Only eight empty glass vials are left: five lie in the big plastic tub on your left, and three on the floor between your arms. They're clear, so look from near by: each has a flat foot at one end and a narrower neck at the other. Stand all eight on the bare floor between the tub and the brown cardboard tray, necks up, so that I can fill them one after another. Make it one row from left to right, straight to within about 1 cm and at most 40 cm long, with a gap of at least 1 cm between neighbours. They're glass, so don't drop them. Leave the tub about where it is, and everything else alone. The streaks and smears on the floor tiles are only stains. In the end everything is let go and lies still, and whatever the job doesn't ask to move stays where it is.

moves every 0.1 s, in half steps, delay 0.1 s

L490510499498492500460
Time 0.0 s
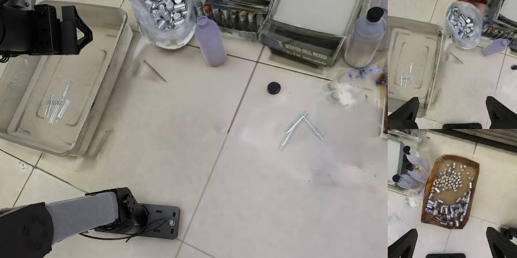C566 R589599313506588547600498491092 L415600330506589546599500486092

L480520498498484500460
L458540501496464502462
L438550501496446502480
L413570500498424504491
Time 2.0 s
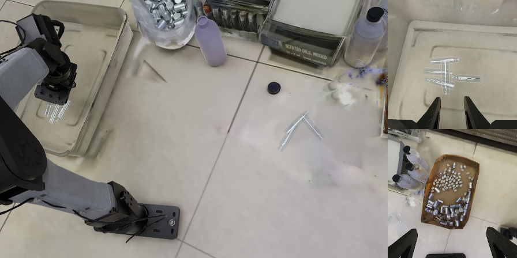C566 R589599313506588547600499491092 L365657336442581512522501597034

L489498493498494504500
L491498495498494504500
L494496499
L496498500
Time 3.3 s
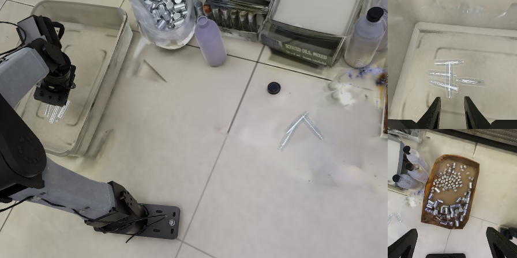C566 R589599313506588547600499491092 L363657335440579509519503598034

hold
hold
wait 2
R491508489498502504460 L496506500
R480516480497506510460 L490512499
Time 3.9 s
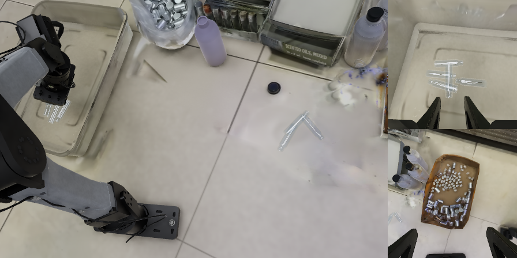C566 R589600313505588547600499491070 L363657335440579510519503598034

R452534469492512521463 L488526497
R425542462489516531480 L487542491
R393560462481522544491 L496548486494500497500
R371574464472526552500 L504550479491500495500
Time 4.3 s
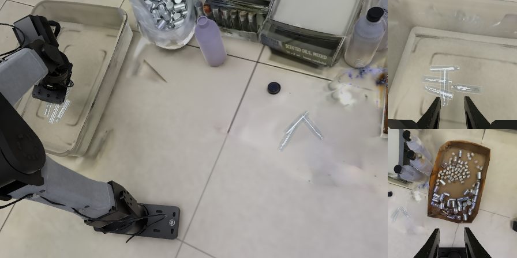C566 R580609308497592539599509486034 L360659337438578512518499598034

R358586474461528551500 L506538481493502495500
R355590482455532547500 L506528481494502497500
R354590490450536540500 L506524483493502495500
R354592490443540533500 L506522485494502497500
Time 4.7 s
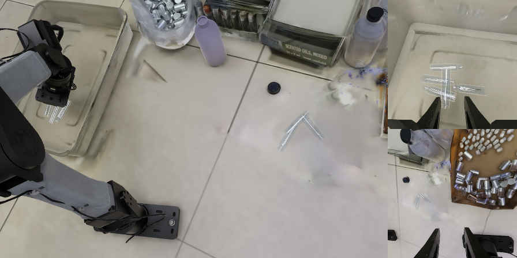C566 R556625304479596516594524475034 L361660337438578511517500598034

R351584497442544523500 L506522485494502497500
R350576505443546516500 L506522485494502497500
R352578511444550506500 L505518487496502496500
R353576517446552500500 L503512494
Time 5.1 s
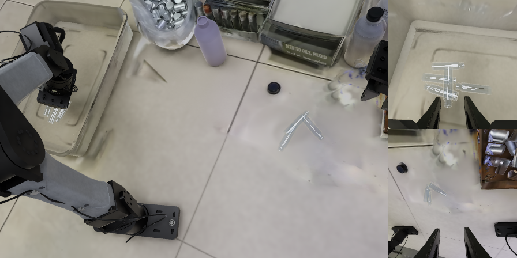C566 R536640304475596491588519456034 L361662335439579510518501598034

R366560529455550497500 L502518498
R379548536463548494500 L502524500
R417530536477538497500 L502530498
R445520530490528499500 L502530496
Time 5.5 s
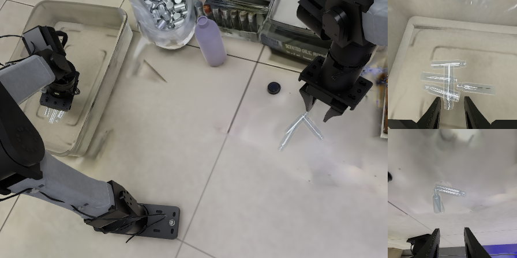C566 R517654306478593471577498436034 L361665335439579510518502598034

R468502522498518502500 L502518498
R474492519503510506500 L502508498
R478488517503506506500
R478488515505504506500
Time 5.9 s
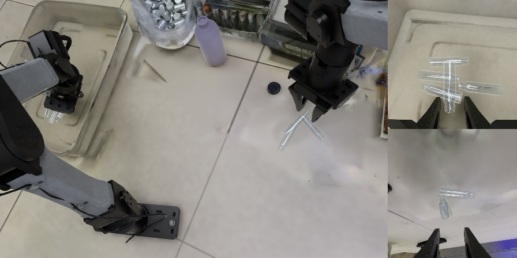C566 R514657307477592469571494429034 L361668335440579509518502598034

R479488514505502506500
R481488514505502506500
R485490510503500506500
R491496505
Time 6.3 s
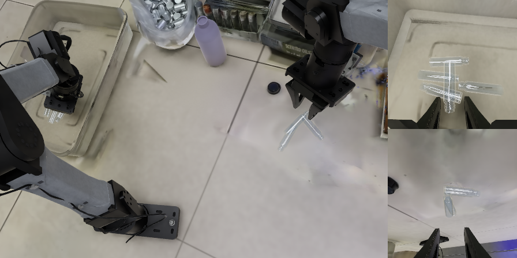C566 R512656309476592471570496429034 L361668335440579509518502598034

R494498503 L500502500500498500475
L500502500500500500475
L500502500500500500489
L500502500500500500493
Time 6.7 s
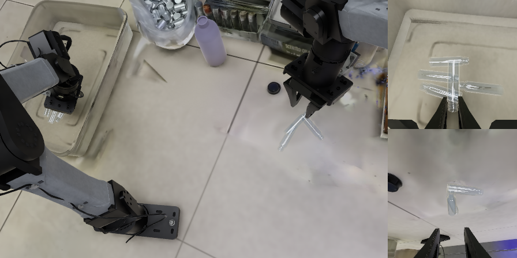C566 R511656309475592471570497429034 L361668335440579510519502598016

L497472506504500502493
L495444513506500503493
L497410512508500501490
L496378521512500503490
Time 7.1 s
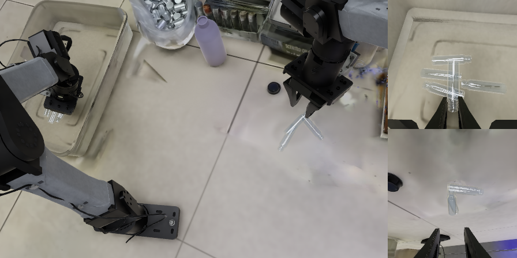C566 R511656309475592471570497429034 L362667333442581505519507598016

L509340529518504500490
L527326527520508496490
L571344522520516478490
L609366520518522462490
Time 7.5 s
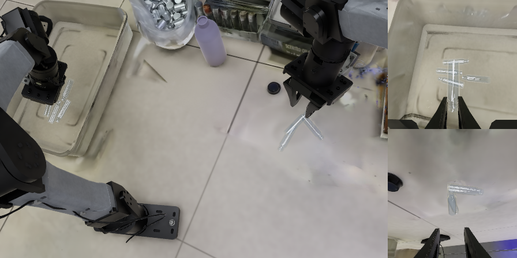C566 R511656309475592471570497429034 L365648332446584505521507598016

L651412515514528444490
L673442515512530432490
L688474511505528423490
L694488510501524417490
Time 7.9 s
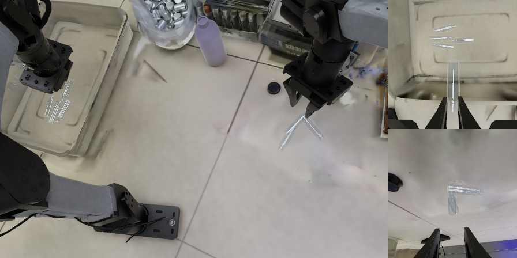C566 R511656309475592471570497429034 L387638331473596508535502594016

L700496508495520416490
L702504503487518417490
L703514495477516418490
L702518487471514419490
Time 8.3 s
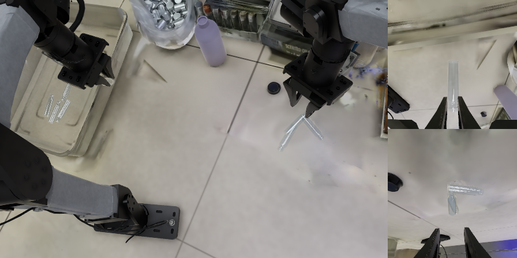C566 R511656309475592471570497429034 L420642329517598497547495588016

L697518484467512421490
L693520478461510424490
L679522480458506432490
L665522481459504440490
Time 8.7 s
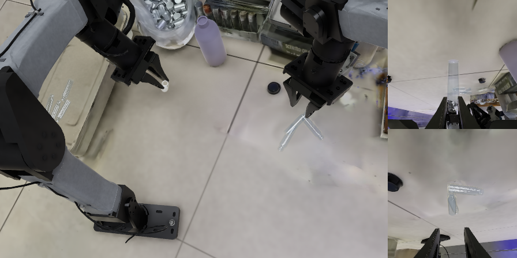C566 R511656309475592471570497429034 L448649327548584475553495585016

L637526482464502452490
L615528485467500459490
L581532487474498469490
L557536489481496478490
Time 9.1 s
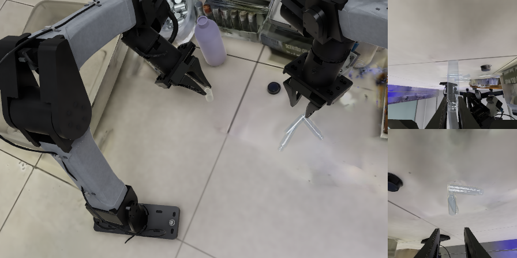C566 R511656309475592471570497429034 L464656325561570462555498583016

L531528492488496485490
L518522496491496491490
L512508497493496493490
L509502495495496494490
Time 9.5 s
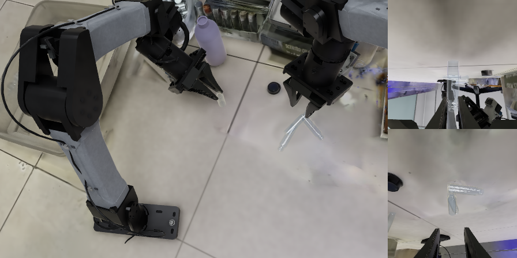C566 R511656309475592471570497429034 L468662325566563459554499584016

L507502493
L507502493
L505502493
L503502494
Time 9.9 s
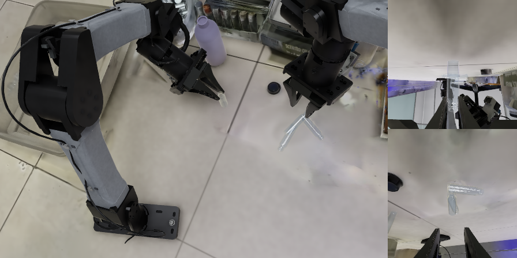C566 R511656309475592471570497429034 L469662324567562459553498585016

L502502496
L502502498
hold
hold
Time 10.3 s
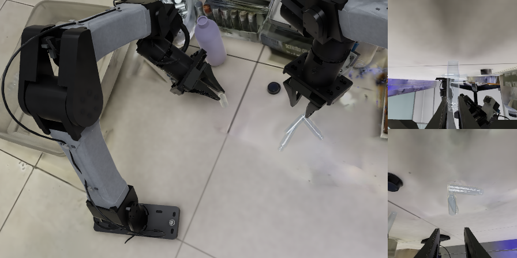C566 R511656309475592471570497429034 L469662324568562460552499585016

hold
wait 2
R500518498 L500508498
R497534494502502498500 L500512498
R499556490 L500512496
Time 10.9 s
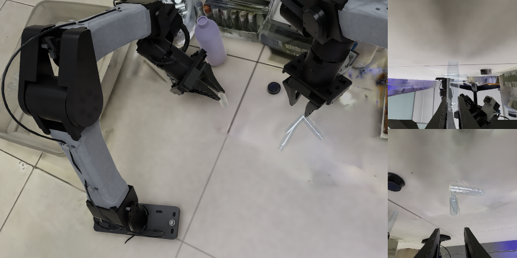C566 R510656311473592473570499429034 L469662324568561460552499585016

R509574477493502493500 L498510498
R513572476491502491500 L498510498498502502518
R515560476491502491500 L498512498498502504518
R514540480493502493500 L498510498500502502512
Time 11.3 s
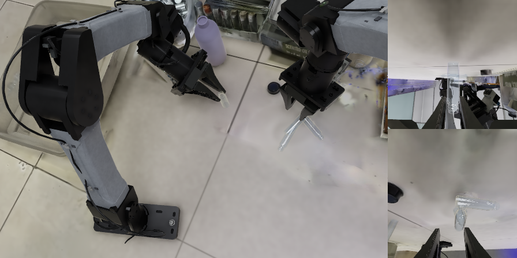C566 R509665311473593474570501429034 L469664324567562459552500585032

R514526480493502493500
R514520482493502493500 L497472512506498497500
R514520482493502493500 L492450521510496497500
R514520482493502493500 L485422526512494497500
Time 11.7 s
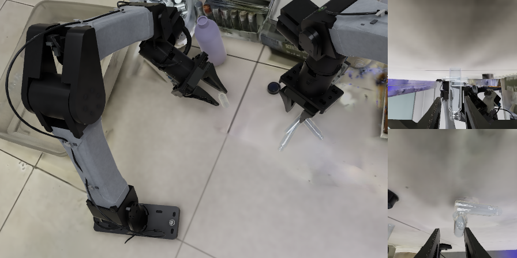C566 R509666310473593474571501429034 L469664323566562458553501585032

R514520482493502493500 L482398534516492496500
R513516486495502494500 L459374543526492495500
R507510491 L440366543534492496500
R504504496500500498476 L396382544550498500500
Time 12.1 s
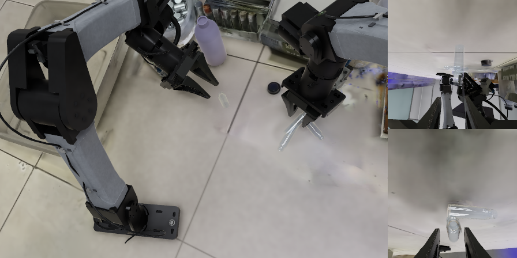C566 R510668308475592471570497429034 L465652325567562459550503587032

R500502500500500500476 L364400544565506507500
R500502500502500500489 L334434541572518516500
R500502500502500500494 L321458536577528523500
R497480506506498503494 L314484529570540528500
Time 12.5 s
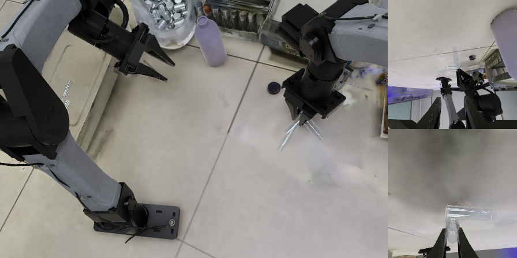C566 R510668308474592471570497428016 L440639332564574480549481585032

R493458513511496505494 L311494523564546533500
R487454512521482510490 L311500521557556538495
R481450514534470514490 L309506520549562541495
R470446520553450522490 L309516518539568544500
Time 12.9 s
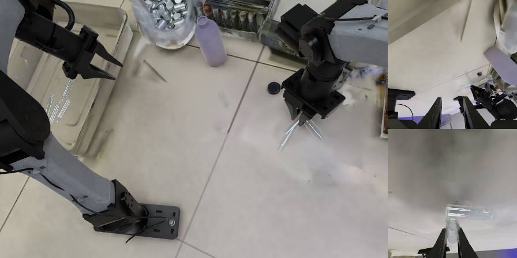C566 R509668308475593473572499430016 L413640335550586491565470569029

R466450522565438525490 L306522514529572543500
R462458520577426523490 L306524514521578544500
R460464521587418522490 L304524514515582543500
R460466521595416517490 L306528510507584542500
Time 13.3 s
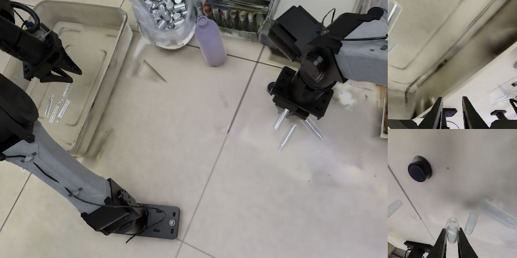C566 R501664313463593501587535466016 L380646339526596490590479537028

R460468521598416511490 L306530508500586538500
R460470523603422504490 L328536505496580533500
R460472523607426502490 L347540501491572527500
R464482520606434494490 L403544499492554517500
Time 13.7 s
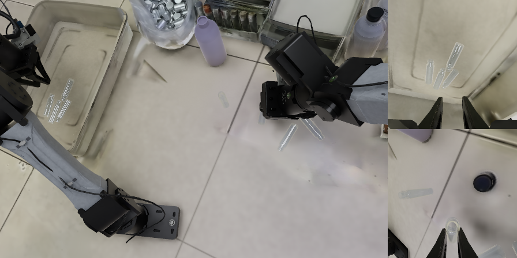C566 R492662317448581528585549517016 L356654341508598484600493506028

R468492520604442490490 L447544498493538511500
R472496519595454487490 L477522497496522504500
R476510517585464482490 L491510493496512500500
R483522512568476480490 L491502495498506500500
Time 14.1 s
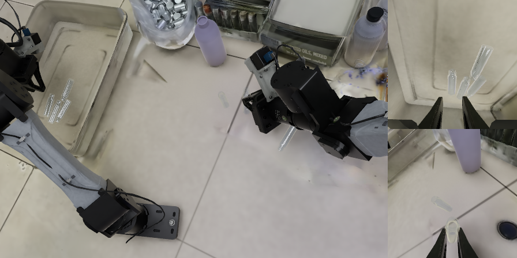C566 R483660321432553552571527565016 L348660341500598481599497487028

R485520512560482483490 L493502495
R491522511547488485490 L494502497
R495526509535490486490 L494502497
R496528504523494489490 L496502496
